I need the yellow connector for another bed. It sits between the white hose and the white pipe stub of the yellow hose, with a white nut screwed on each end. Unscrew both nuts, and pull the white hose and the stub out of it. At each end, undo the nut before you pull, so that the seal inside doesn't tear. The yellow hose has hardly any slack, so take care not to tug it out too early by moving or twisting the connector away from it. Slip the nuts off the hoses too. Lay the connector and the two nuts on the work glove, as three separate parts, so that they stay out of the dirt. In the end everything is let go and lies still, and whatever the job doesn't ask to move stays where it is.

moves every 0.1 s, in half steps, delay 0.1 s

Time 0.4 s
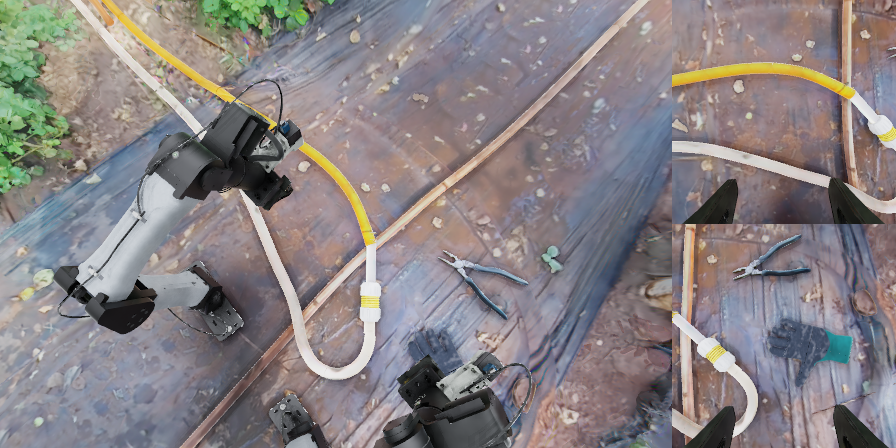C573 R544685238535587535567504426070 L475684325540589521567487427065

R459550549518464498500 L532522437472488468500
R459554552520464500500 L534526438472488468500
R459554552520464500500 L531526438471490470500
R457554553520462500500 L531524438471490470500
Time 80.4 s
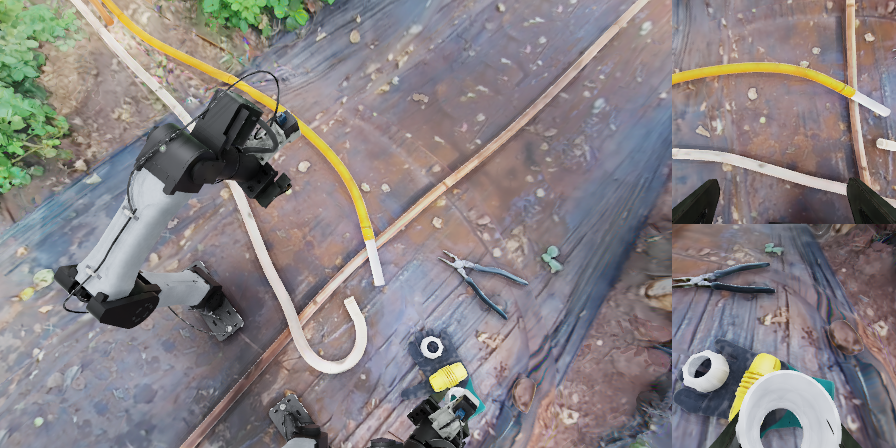C573 R563723221568553551565488425048 L472676330536589528563499422091

R505520486516506507490
R510514487516504504490
R511514486514506502490
R507518487513506504490
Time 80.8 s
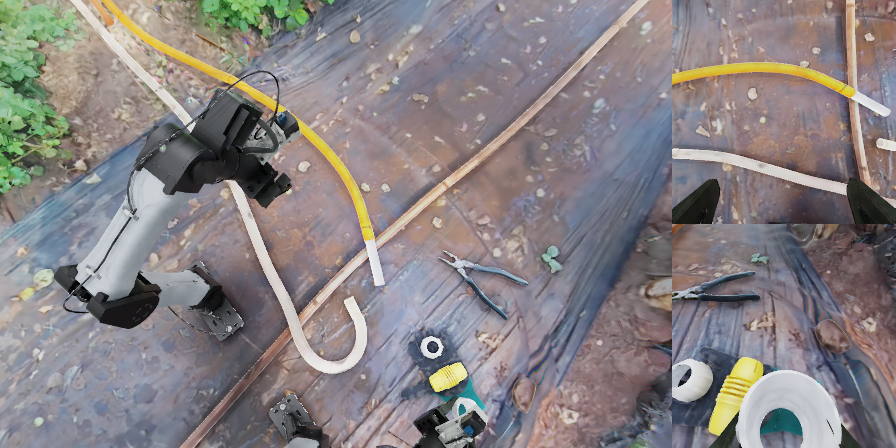C573 R566724218571549551562493422048 L472676330536589528563499422091

R504516490513504504490
R504516490513504504490
R504518490511504505490
R503518491510504504490
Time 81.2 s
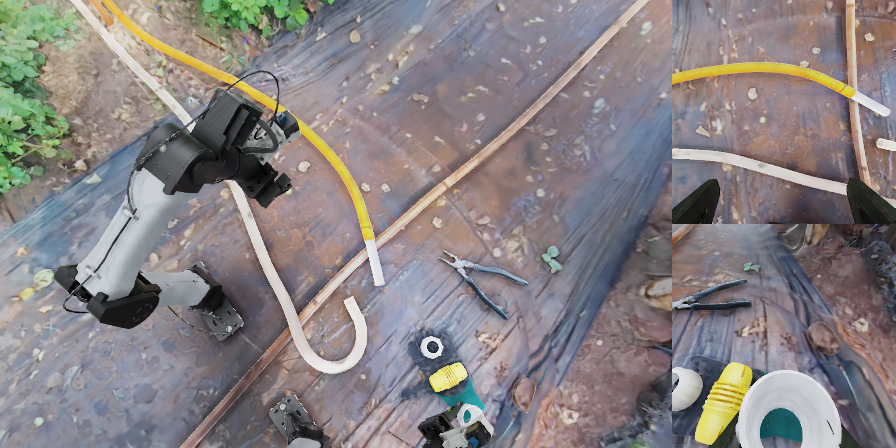C573 R568724215573545551559497419048 L472676330536589528563499422091

R503516494509504505490
R499516499506502506490
R496516502504500504490
R497514500
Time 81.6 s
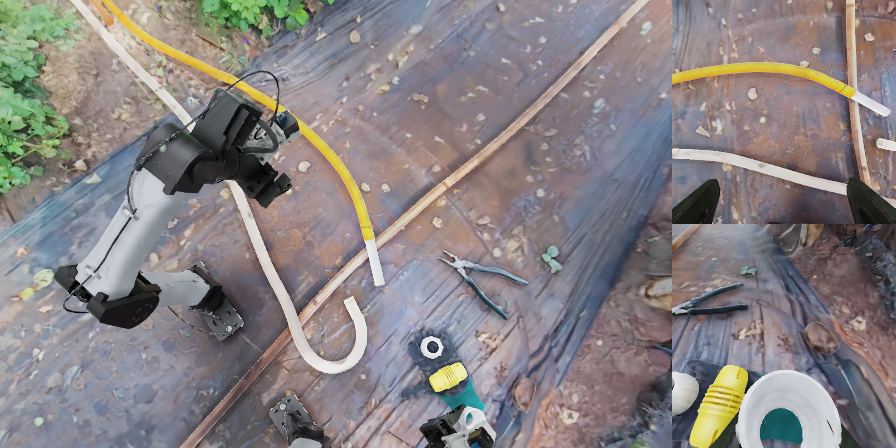C573 R569724214574544551558499418048 L472676330536589528563499422091

R496516502
R496516502
R496512502
R497506500
